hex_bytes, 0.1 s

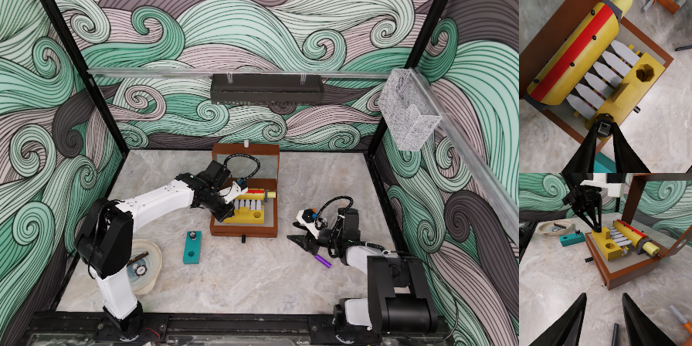R 119 789 437, -85 35 40, 42 0 91, 47. L -97 789 510, 33 91 26, 62 0 -79, 23. Camera 900, 1 75 66, 100 -1 0

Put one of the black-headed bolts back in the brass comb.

80080080080080080084C7FD800817800800800FFF
